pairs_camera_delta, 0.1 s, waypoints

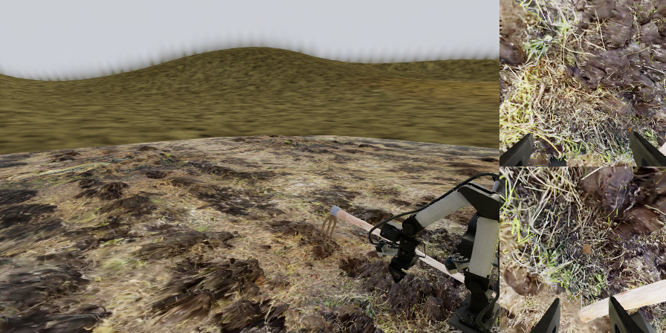R 911 475 1171, 1 98 21, 10 -21 97, 43. L 624 440 1178, 8 89 45, 74 -35 57, 91. Camera 876, 0 -98 -20

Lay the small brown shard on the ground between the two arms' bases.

done
